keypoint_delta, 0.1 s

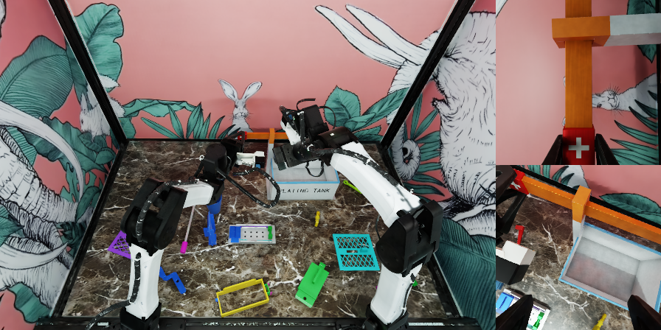R 139 635 579, -21 79 57, 92 -4 39, 93. L -13 667 684, 40 0 91, -4 100 2, 28. Camera 887, 1 76 64, 100 -1 0

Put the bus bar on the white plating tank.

R500500500500500500500500500 L518504498510497494509506495
